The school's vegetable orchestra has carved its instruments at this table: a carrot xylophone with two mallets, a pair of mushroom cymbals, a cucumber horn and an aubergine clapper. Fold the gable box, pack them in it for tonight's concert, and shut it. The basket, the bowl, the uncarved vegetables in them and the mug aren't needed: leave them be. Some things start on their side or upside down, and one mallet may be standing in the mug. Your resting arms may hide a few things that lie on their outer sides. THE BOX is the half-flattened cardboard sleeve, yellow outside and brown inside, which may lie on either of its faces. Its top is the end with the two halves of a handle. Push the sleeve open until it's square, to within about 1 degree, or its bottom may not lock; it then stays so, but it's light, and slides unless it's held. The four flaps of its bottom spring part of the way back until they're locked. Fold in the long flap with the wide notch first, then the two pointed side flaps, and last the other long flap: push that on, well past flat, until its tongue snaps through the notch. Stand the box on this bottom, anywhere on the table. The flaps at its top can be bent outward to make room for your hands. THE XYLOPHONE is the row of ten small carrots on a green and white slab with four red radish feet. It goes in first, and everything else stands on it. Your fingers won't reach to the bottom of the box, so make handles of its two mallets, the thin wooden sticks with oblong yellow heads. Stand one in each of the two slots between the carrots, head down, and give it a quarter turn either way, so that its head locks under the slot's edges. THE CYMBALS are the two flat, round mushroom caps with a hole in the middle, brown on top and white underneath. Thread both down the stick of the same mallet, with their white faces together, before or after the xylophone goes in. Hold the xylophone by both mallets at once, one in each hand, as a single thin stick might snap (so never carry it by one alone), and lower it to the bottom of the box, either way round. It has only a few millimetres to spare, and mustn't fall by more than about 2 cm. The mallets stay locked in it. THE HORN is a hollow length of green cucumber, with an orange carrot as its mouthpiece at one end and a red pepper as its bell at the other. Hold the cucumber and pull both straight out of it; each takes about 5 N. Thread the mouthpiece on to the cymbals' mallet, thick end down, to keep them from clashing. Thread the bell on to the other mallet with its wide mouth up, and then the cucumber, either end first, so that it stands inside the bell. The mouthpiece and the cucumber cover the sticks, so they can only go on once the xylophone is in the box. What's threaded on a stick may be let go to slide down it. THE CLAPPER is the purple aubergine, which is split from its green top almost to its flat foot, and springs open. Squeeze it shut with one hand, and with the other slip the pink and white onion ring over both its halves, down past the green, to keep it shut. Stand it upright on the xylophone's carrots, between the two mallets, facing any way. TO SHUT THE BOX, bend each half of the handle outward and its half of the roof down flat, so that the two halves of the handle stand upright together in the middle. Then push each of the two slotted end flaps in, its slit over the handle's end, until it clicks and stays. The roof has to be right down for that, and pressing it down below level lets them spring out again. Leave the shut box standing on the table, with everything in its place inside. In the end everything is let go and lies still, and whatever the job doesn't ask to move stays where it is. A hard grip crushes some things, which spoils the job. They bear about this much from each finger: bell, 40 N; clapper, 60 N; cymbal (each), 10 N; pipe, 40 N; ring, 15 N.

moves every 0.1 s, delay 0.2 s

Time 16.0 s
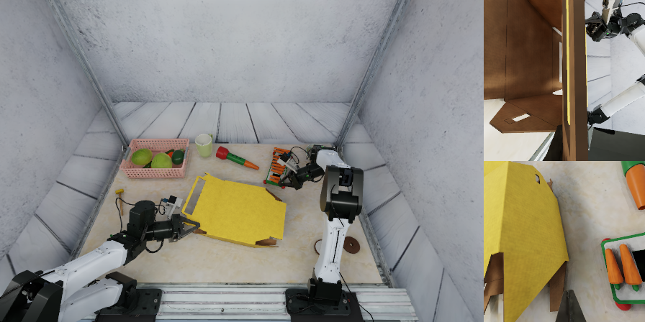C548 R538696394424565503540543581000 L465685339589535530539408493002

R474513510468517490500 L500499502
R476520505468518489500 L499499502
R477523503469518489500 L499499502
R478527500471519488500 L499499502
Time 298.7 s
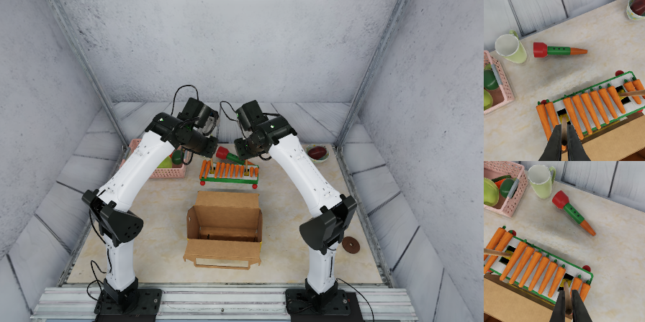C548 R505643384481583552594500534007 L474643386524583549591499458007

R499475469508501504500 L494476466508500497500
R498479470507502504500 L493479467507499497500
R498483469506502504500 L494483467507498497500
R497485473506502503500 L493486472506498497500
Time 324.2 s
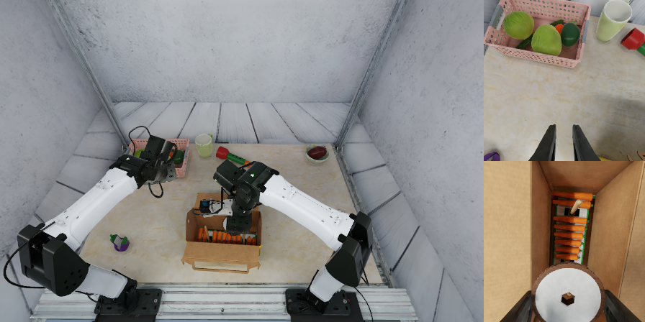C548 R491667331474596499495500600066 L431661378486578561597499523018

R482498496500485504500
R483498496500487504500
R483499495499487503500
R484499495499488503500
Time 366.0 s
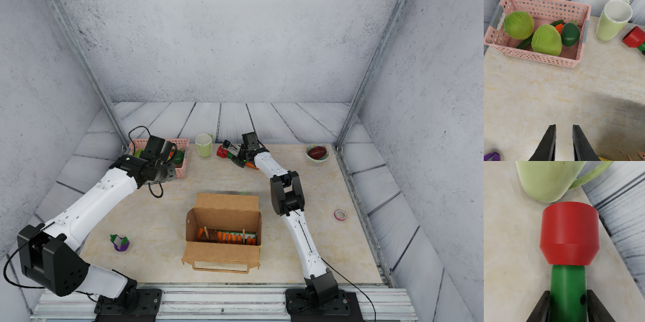C548 R490711447448565555544465583035 L431661378486578561597499523018

R511465491
R513454494500502502500
R513447492498505504500
R511441494498509508500
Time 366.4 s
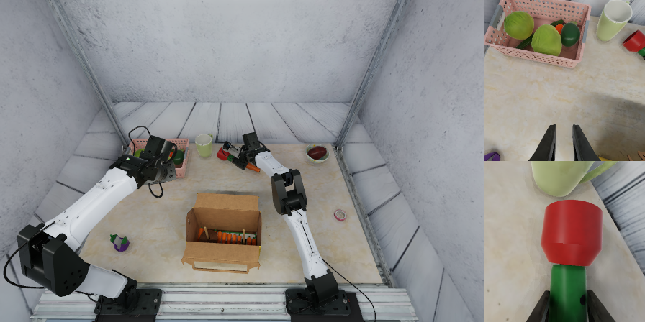C548 R492711441448570549543472586035 L431661378486578561597499523018

R505438496497512512500
R501435497496515515500
R497431500496517517500
R495429500496518518500
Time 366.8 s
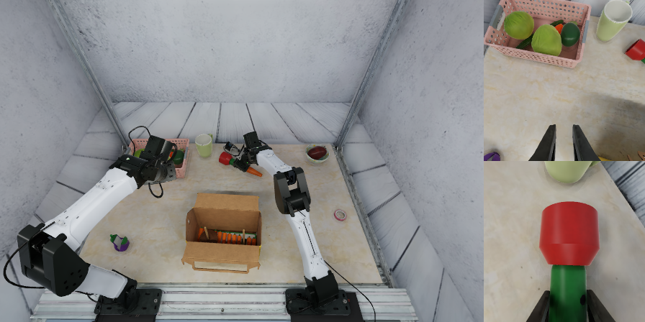C548 R494709433451576542552487584035 L431661378486578561597499523018

R495427501497518519500
R495429500496519519500
R497430500496520519500
R497431501496520518500
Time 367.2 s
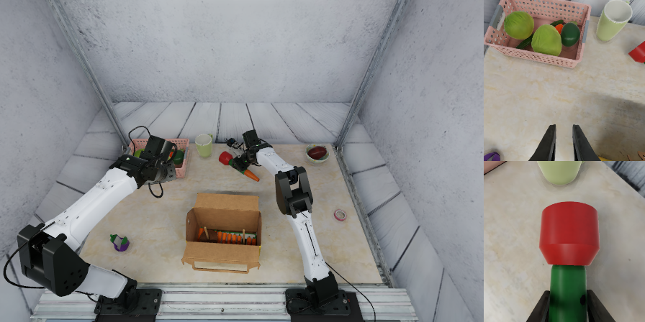C548 R493704427450578538567507574035 L431661378486578561597499523018

R496432500496520518500
R496432500496520518500
R496434501497518517500 L497487494
R497436503499516516500 L494473488
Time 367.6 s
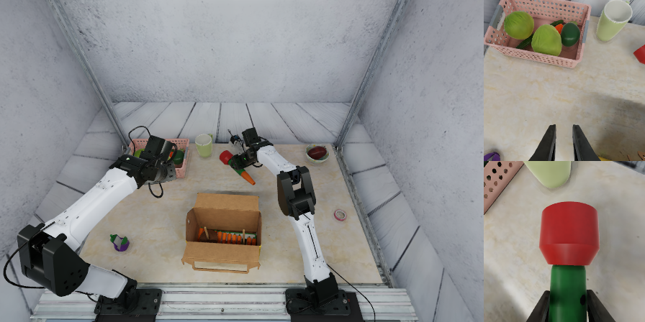C548 R492699422450579535579526556035 L431661378486578561597499523018

R497438504500515515500 L491460483
R498442507504511512500 L492466485
R498442507504510511500 L490468482
R498441507504511512500 L489471479497500501500
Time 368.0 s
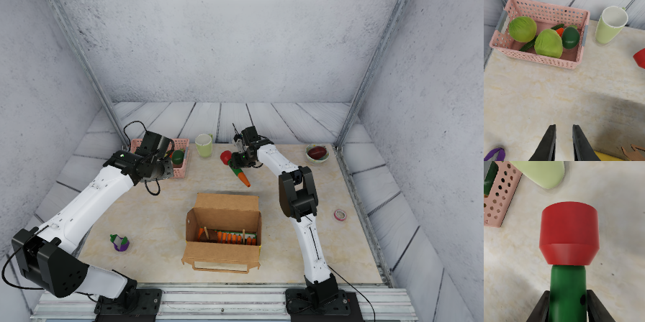C548 R492696418449580532584538539035 L430651376487577563597498523018

R498439505503512512500 L488465478497501501500
R497440508506509511500 L491474482497501501500
R497438507505511512500 L496475479498501501500
R497439504503513513500 L502474476
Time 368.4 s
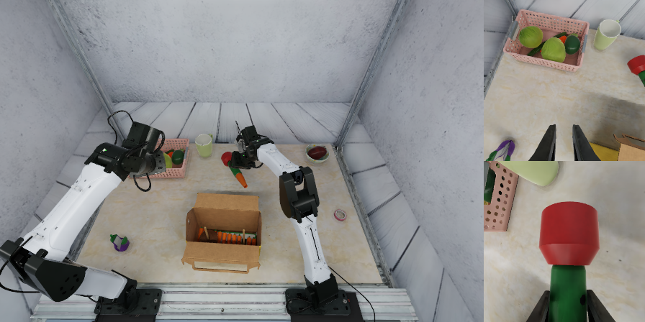C548 R492694415449581529586545526035 L427640373486576563597497524018

R498440505503512512500 L504474479499501501500
R497439503502513512500 L515478482503498500506
R497438502500515513500 L524490484504495500506
R497440505503513512500 L521495487503495500500
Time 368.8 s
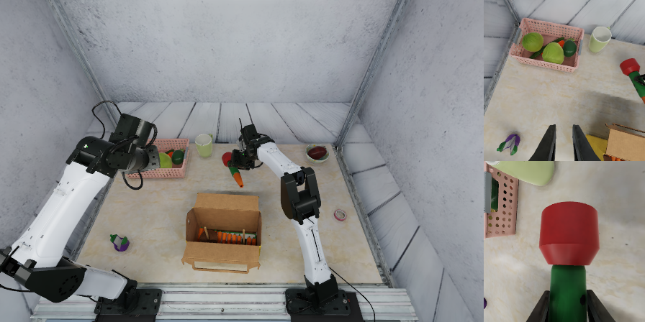C548 R491691412448581527585551511035 L429631367489575565598496522020

R497438505504512512500 L523495493507493498508
R498438506504512512500 L526497497509491497508
R498439504503513512500 L536499497512491496500
R498443507506510510500 L526502501509492497500
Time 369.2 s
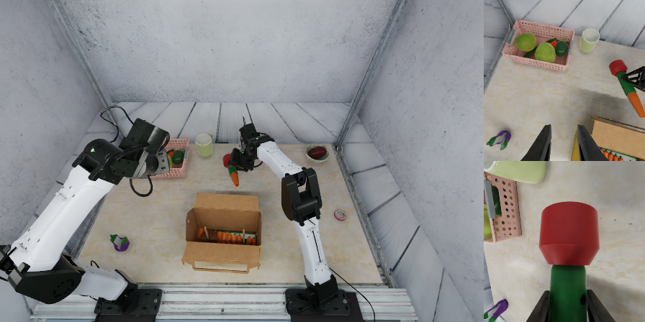C548 R490688408448582525583555493035 L439629363490571569597492522031

R497442507506510511500 L524503503510490495508
R497442506505511511500 L527501504512490493508
R498441504503513511500 L538500501514492492500
R498439502502514512500 L543500501515493490508
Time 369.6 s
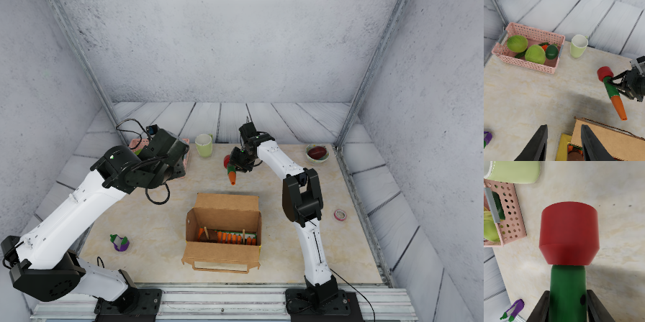C548 R490686406448582523580557479035 L450629361491565575596485524038

R497438501501515512500 L542500503516492489508
R497438503502514512500 L537499503515492489500
R497439502501515512500 L538500505515493487507
R497437501501516512500 L540502507515493486507
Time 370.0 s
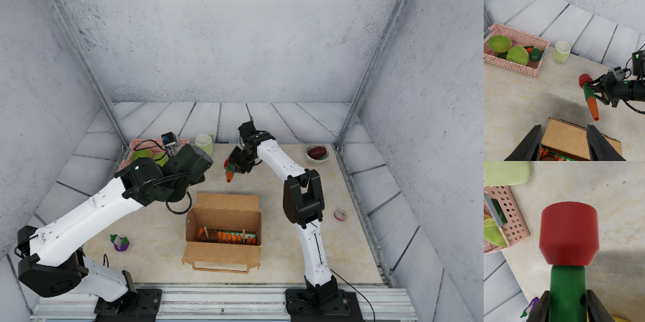C548 R489683402448583520574555461035 L465629359496556583593473523046

R498438504503514512500 L533503507512494489500
R497435503503514512500 L530511515510495491500
R497436503503515512500 L524517521508495493500
R498438503503514511500 L521520522506496494500
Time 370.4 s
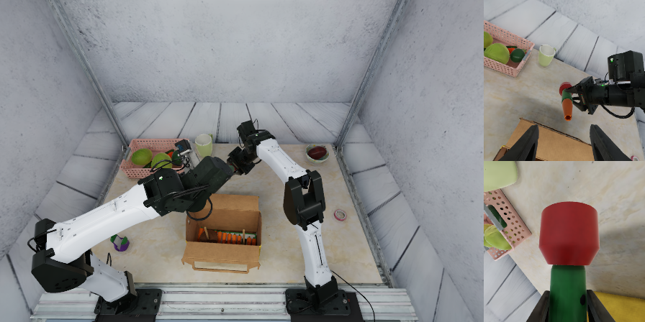C548 R489680398448584517565552444035 L476631360500547588589460522052

R498441504505512510500 L518519522505497496500
R498443506506510510500 L513516521504497497500
R499445507508508509500 L509515519503498499500
R499445508509507509500 L508515516
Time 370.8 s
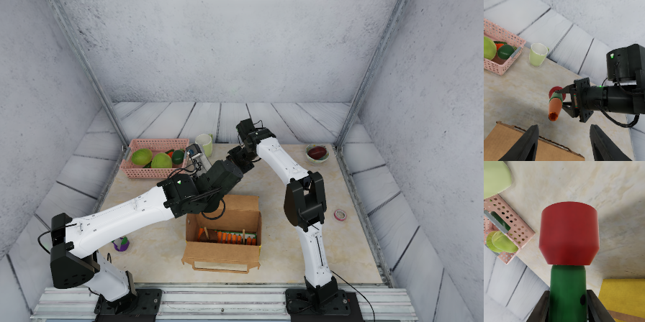C548 R488677395447584515556547432035 L482637366500543590586454522052

R499446509511506509500 L507515513
R499446510512505509500 L507514510
R499446510512504508500 L507514509
R499448510512503508500 L506515509499500503500
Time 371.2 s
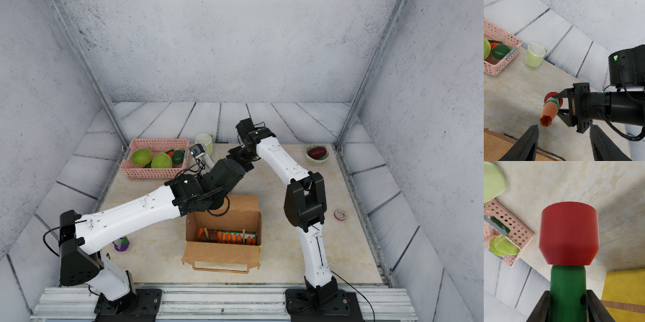C548 R488675394447584514551544426035 L483639370500541591585452523052

R499450510512503508500 L506516509499500503500
R498451510512503508500 L506516508499501503500
R499452511513502507500 L504514506499501503500
R499452511514502507500 L503512504499501503500
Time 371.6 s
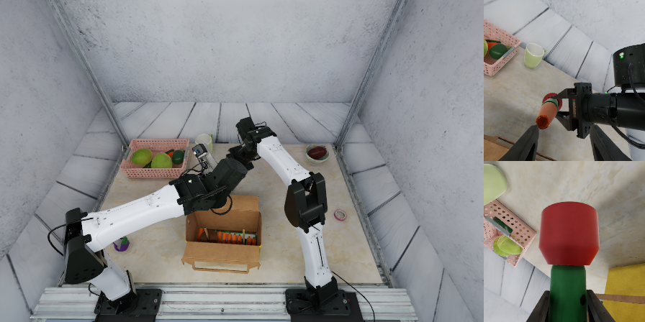C548 R488674393447584514548543424035 L485641372499541591584451523052

R499452512514501507500 L503510503499501503500
R499451513515501507500 L503511503498501503500
R499455513514501507500 L503511502498501503500
R500467510511500505500 L503511502498501503500
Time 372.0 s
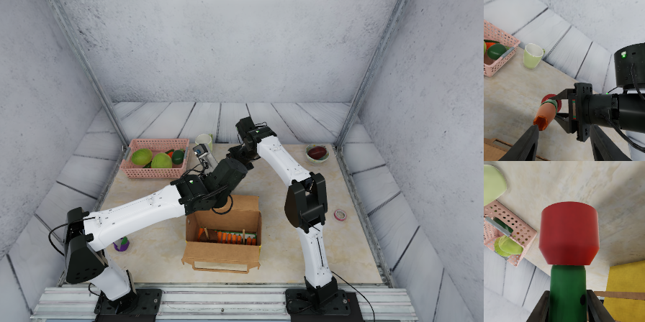C548 R488671393446583516547545424035 L485641372499540591584451522052

R500484506506500503500 L502510502498501503500
R500500505 L501507501
R501509504 L500503501
R501510503
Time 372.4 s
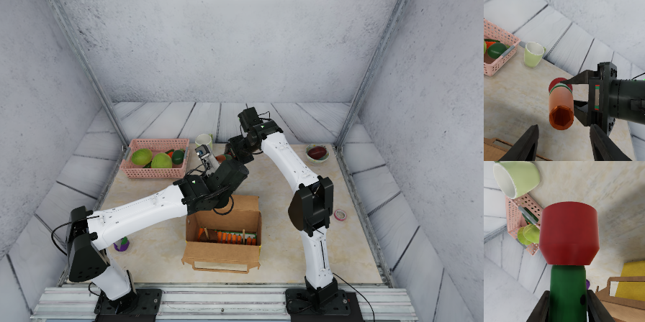C548 R487660395441577525544556430035 L485644373499542591586454523052

R501510502
R501510502
R500510501
R500510501
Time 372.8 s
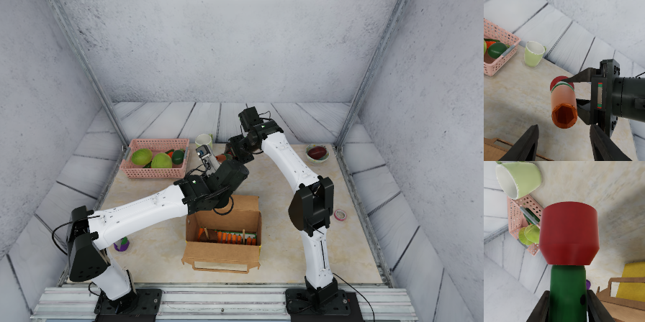C548 R487660396441577525543556430035 L485644373499542591586454522052

R500510500
R500509500
R500506499
hold
hold
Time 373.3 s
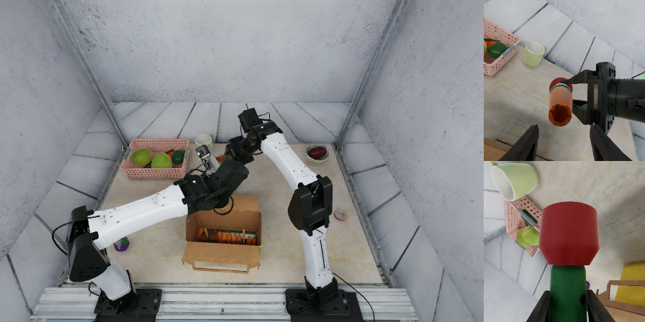C548 R487662396442578524544555429035 L485644373499542591586454523052

hold
hold
L497504511499499501500
L493508523497499502500
L493510527498499502500
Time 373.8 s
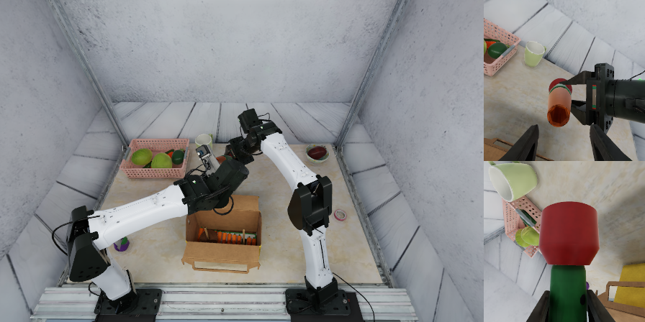C548 R487662396442578524544554429035 L485644373498542591586454523052

L498507525
L504500516501502498500
L506498511501503498500
L505496506501502498495
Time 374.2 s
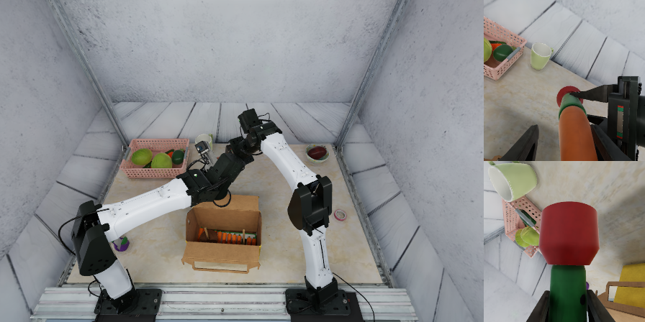C548 R487663396442578524544554429035 L482649382495545589587458526052

L504496503501502499495
L504495501501501499490
L503496501501501499491
L503496500501501499495
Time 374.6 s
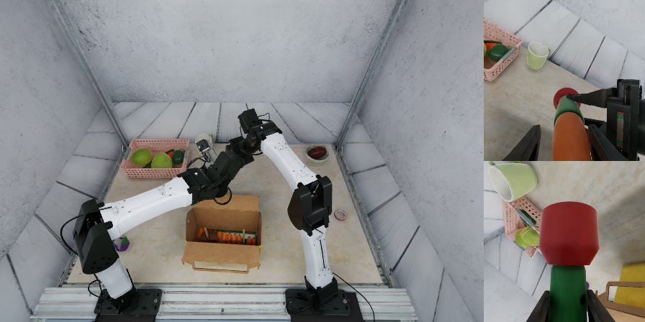C548 R487663396442578524544554429035 L483649383496545589587457525045

L503496500
L502496500
L502497500
L502497500500500499495
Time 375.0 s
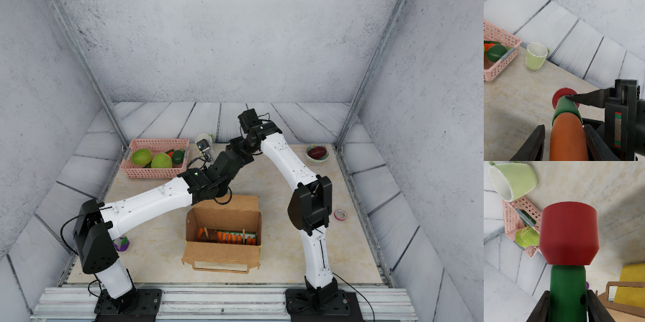C548 R487663396442578524544554429035 L483649383496544590587457525040

L501497500500500499495
L501497500500500499490
L501498499500500499490
L500499499500500500490
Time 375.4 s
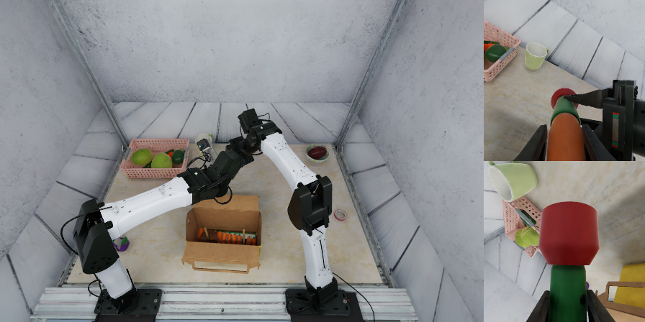C548 R487663396442578524544554429035 L483648383497544590587456524032

L500499499500500500490
L499499500500500500495
L499499500500500500495
R502500503 L500496496500500500495
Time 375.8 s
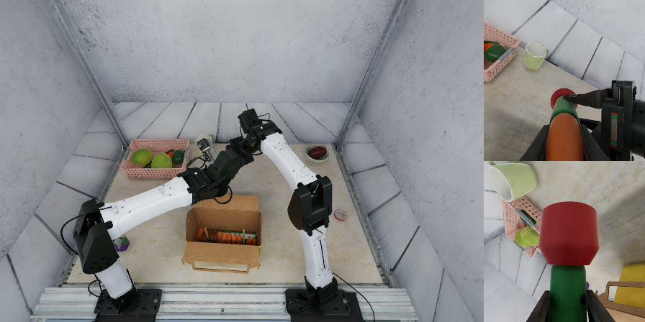C548 R487663396442578524544554429035 L483648383497544590587456524029

R504501505 L501493492500501500505
R504503506 L499491490
R505505508 L498489489
R505506510 L497486487
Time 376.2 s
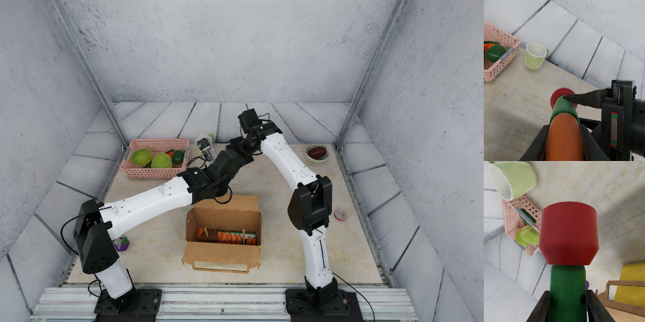C548 R487662395441578523544554429035 L483648383497545589587457524029

R506507512 L496483485
R506507513501503499500 L495480483
R507507514502503498500 L495478481
R507508515502504498500 L495476481
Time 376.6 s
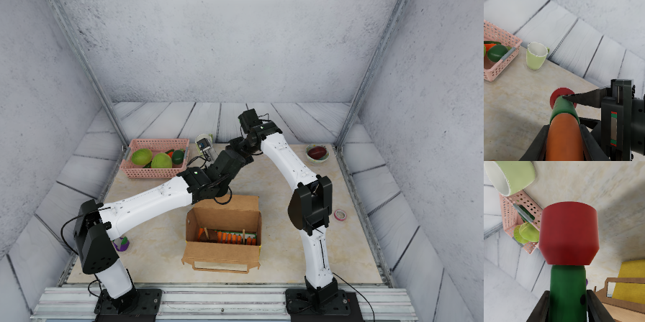C548 R486662394439577520545554429035 L483648382496546589587458525029

R508508517503504497500 L495477482
R509508519504505497500 L495475482502500498500
R510508520504506496500 L495474481503500497500
R510508520504506496500 L494472480503500497500
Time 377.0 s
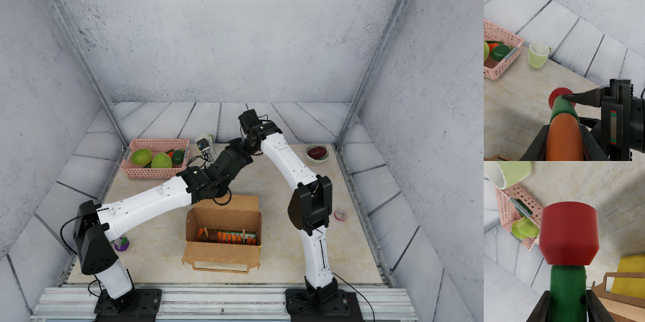C548 R485662393438576518546554429035 L483647380496547588588459526029

R509508518503506497500 L494474480503501498500
R501503503 L491481488
R492498490498498501500 L490487494502498499500
R489497485497496502500 L491489497502497499500
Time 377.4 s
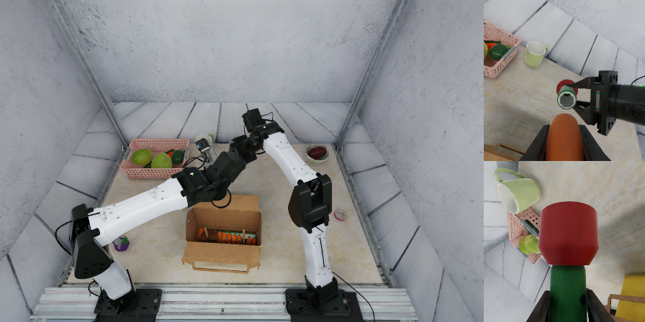C548 R491665402444578529542556429035 L484642375499546589588458523029

R491497486497496502500 L491488498503497499500
R495497489497497502500 L491488498503497498500
R499497492497498501500 L491489498503497499500
R501497494 L492490498503497499500
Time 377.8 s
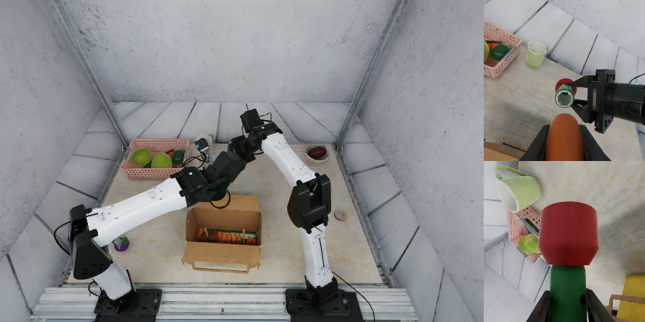C548 R489665400443578526543556429035 L483642375499546589588458523029

R501497496 L493492498502498499500
R500495499 L496496499
R500495501
R501495501 L500503500
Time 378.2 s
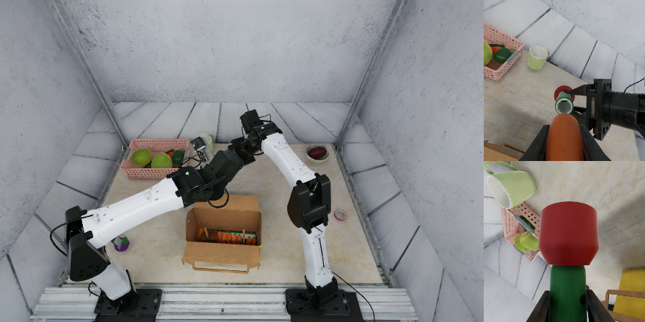C548 R489666398443579523544553428035 L481639375497544590587456524029

R500495502 L500503500
R500497501 L501503500
R500497501 L501503500
L501503500
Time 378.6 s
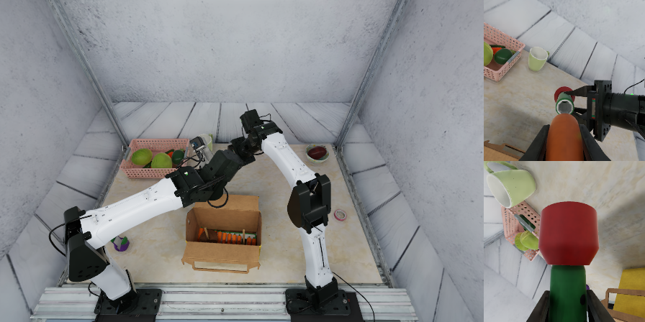C548 R489665398442578524544554428035 L481639375497544590586456524029

L501503500
L501503500
L501503500
L500503501
L498511488495504503500
L496519475490509506500
L496518473489509506500
L496517467487511506500
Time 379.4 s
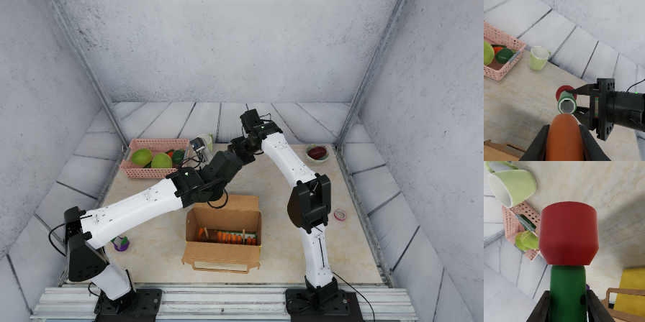C548 R489665398442578524544554428035 L480642373497547588588460524029

L496520464485512506500
L495521468486511506500
L495523465484511507500
L494525463483512507500
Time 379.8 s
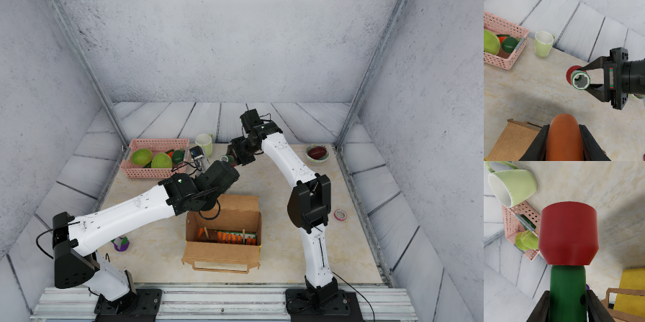C548 R489665398442578524544554428035 L478646363502557582593468519029

L495523466484510507500
L493524463483510508500
L493525461482510508500
L493523465484509507500
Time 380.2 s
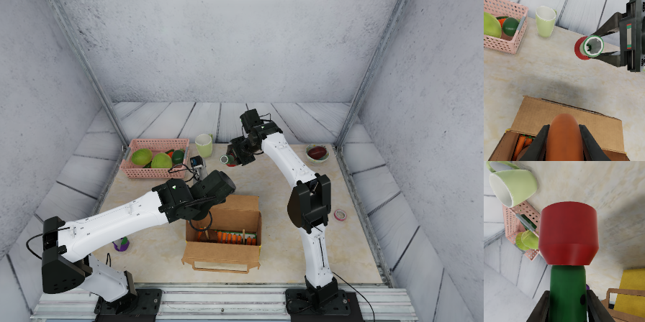C548 R488665399442578524544554428035 L476652354505567574596477514029

L491524463483508508500
L491523464484508508500
L492522464484507508500
L493516473488505506500
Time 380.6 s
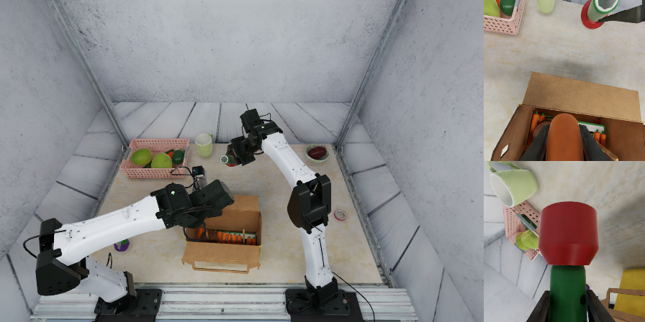C548 R489664398442578524544555429035 L475658344505577563599487508029

L493513477489504505500
L493513479490503505500
L493513478490503505500
L494511480491503504500
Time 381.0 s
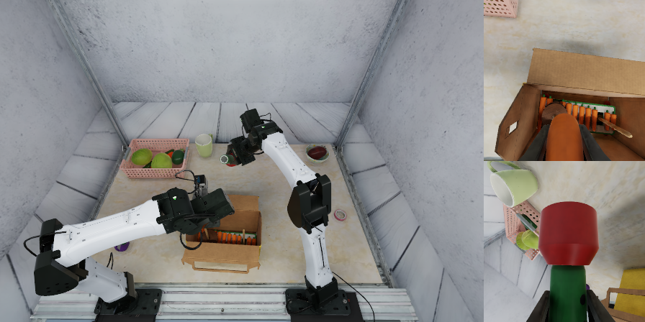C548 R489664398442578524544555429035 L473662338503583556600493505029

L494510482492502504500
L494509484493502503500
L495508485493502503500
L495507486493502503500
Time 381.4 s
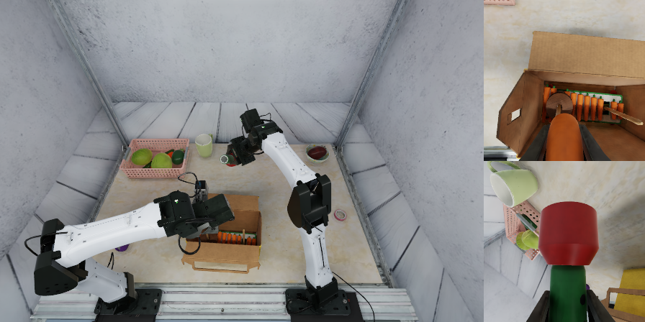C548 R489664398442578524544555429035 L472665334502586551600497502029

L495507486493502503500
L496506488494501503500
L496505490495501502500
L496504492496500502500
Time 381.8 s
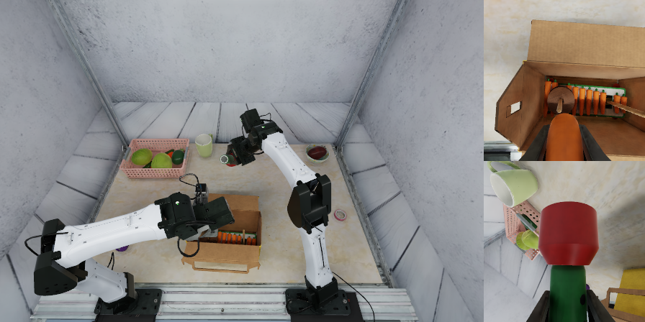C548 R489664398442578524544555429035 L472666331501588548600498501029

L497503494497500502500
L497503494497500502500
L497503494497501502500
L498502495
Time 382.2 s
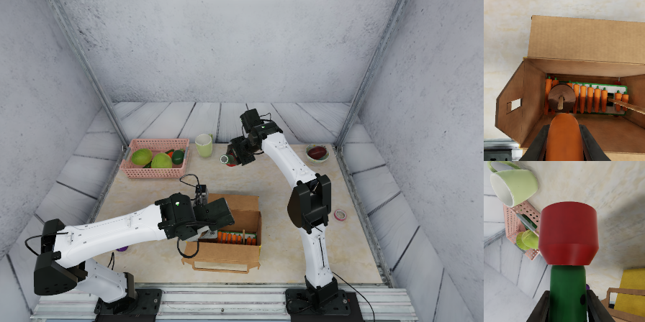C548 R489664398442578524544555429035 L472666331501588547600499501029

L499502497
L499501498
hold
hold
